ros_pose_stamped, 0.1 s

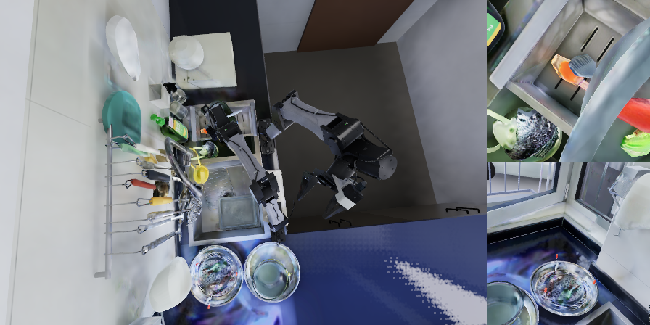R -36 124 517, 66 73 -19, 75 -62 22, 92. L 267 -252 169, 37 -37 -85, -80 -59 -10, 14. Camera 154 74 1065, -1 -16 -99, -100 9 0
right_pose: {position: {x: -0.0360, y: 0.1235, z: 0.5168}, orientation: {x: -0.664, y: -0.391, z: -0.608, w: 0.192}}
right_gripper: {position: 0.0917}
left_pose: {position: {x: 0.2670, y: -0.2523, z: 0.1692}, orientation: {x: 0.851, y: -0.448, z: 0.262, w: 0.081}}
left_gripper: {position: 0.0141}

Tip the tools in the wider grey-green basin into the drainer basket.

right_pose: {position: {x: -0.0358, y: 0.1232, z: 0.5168}, orientation: {x: -0.664, y: -0.390, z: -0.609, w: 0.191}}
right_gripper: {position: 0.0915}
left_pose: {position: {x: 0.2793, y: -0.2959, z: 0.1736}, orientation: {x: 0.781, y: -0.501, z: 0.374, w: 0.023}}
left_gripper: {position: 0.0000}
